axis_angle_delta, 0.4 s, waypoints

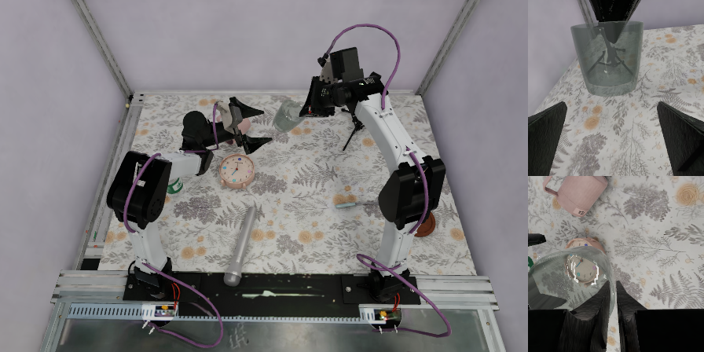R 445 -94 239, 53 51 -67, 19 -85 -49, 5. L 413 20 220, 26 -96 13, -93 -28 -24, 85. Camera -183 -4 945, 51 3 -86, 2 -100 -2

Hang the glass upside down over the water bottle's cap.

right position: -0.3 0.4 2.1; rotation: 0.65 -0.70 0.30 3.4; gripper: 0.0
left position: 0.8 -1.1 0.4; rotation: -0.03 -0.24 0.97 1.0
